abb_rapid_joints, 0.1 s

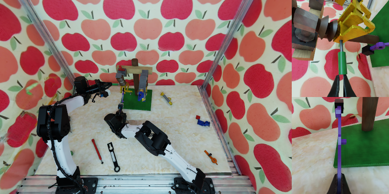R joints 57 146 101 18 51 36, 446 134 45, 96 3 -29, -4 -97 -22, 6. L joints 3 123 87 22 58 92, 559 195 208, 57 -82 -12, -21 1 -98, 8. Camera -59 -56 798, 65 0 -76, 0 -100 0
T_ROB_R: MoveAbsJ [57.1,146.5,100.9,17.9,50.8,36.0], vmax, fine, tool0;
T_ROB_R: g_MoveTo 5.8;
T_ROB_L: MoveAbsJ [2.8,123.4,87.1,21.9,57.7,92.0], vmax, fine, tool0;
T_ROB_L: g_MoveTo 8.2;

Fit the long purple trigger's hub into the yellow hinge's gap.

T_ROB_R: MoveAbsJ [54.3,149.2,99.1,34.0,57.7,18.5], vmax, fine, tool0;
T_ROB_R: g_MoveTo 0.0;
T_ROB_L: g_MoveTo 7.5;
